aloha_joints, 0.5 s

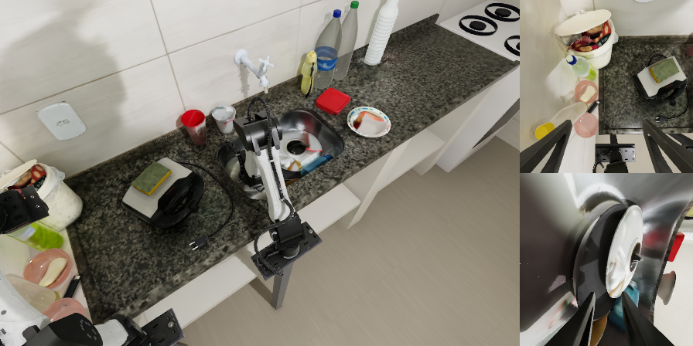R joints -11 132 39 38 46 -43, 323 -417 48, 25 -79 -56, 15 -54 83, 36. L joints 12 76 99 -83 7 11, 275 271 450, 50 -1 -86, 0 -100 1, 94. Camera -211 -8 967, 49 -30 -82, -55 -84 -1
[0.213, 1.328, 1.722, -1.452, 0.114, 0.186, 1.00, -0.193, 2.310, 0.680, 0.669, 0.811, -0.747, 0.38]

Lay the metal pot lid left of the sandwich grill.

[0.213, 1.328, 1.722, -1.452, 0.114, 0.186, 1.00, -0.179, 2.318, 0.699, 0.680, 0.887, -0.768, 0.38]
